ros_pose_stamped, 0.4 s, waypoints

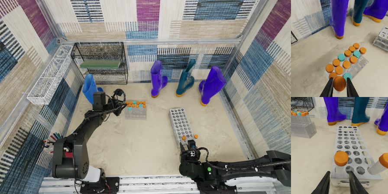R 176 -154 99, 95 13 -30, 15 -99 2, 32. L 404 189 178, 62 -62 -49, -70 -71 2, 20. Camera -114 60 889, 62 0 -78, -2 -100 -1
right_pose: {position: {x: 0.1757, y: -0.1542, z: 0.0990}, orientation: {x: -0.802, y: -0.064, z: -0.592, w: 0.037}}
right_gripper: {position: 0.0323}
left_pose: {position: {x: 0.4043, y: 0.1887, z: 0.1778}, orientation: {x: 0.800, y: -0.323, z: 0.465, w: 0.198}}
left_gripper: {position: 0.0201}

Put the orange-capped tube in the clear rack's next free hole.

right_pose: {position: {x: 0.1870, y: -0.1479, z: 0.0965}, orientation: {x: -0.803, y: -0.068, z: -0.590, w: 0.053}}
right_gripper: {position: 0.0334}
left_pose: {position: {x: 0.4078, y: 0.1886, z: 0.1510}, orientation: {x: 0.797, y: -0.325, z: 0.470, w: 0.196}}
left_gripper: {position: 0.0187}
